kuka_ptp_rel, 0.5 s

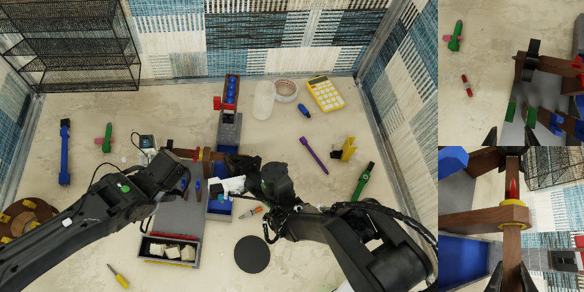R joints 26 99 31 53 -12 -77, 379 -81 110, 76 59 -26, 37 -7 93, 18. L joints -46 90 70 -45 -28 -42, 313 101 147, 58 7 -81, 6 -100 -5, 30. Camera 19 -46 827, 49 -2 -87, -5 -100 -1

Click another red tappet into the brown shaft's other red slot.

R: GRIP(0.0)
L: PTP_REL {A1 1.23, A2 -2.96, A3 -15.30, A4 14.42, A5 -10.44, A6 -5.21}
L: GRIP(29.9)
